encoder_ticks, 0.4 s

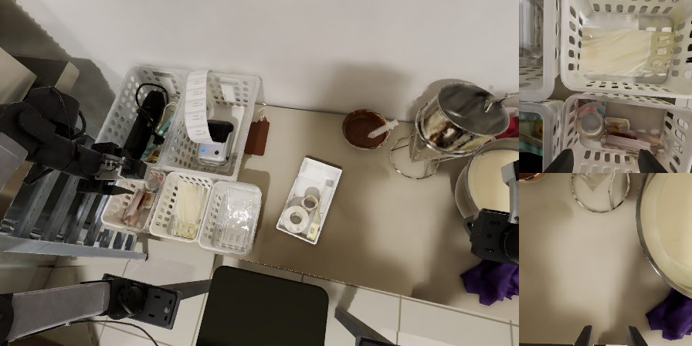R joints -8 70 70 -65 -3 -8, 273 -336 203, 41 0 -91, 0 -100 0, 26. L joints 16 87 75 -79 18 103, 256 334 152, 6 -30 -95, -100 -6 -4, 49. Camera 140 -34 671, 33 16 -93, 20 -98 -10
1953,2840,2839,1304,2018,1962,26,2235,3038,2898,1151,2257,3225,49

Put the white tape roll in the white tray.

1953,2840,2839,1304,2018,1962,27,2273,3098,2896,1140,2287,3310,49
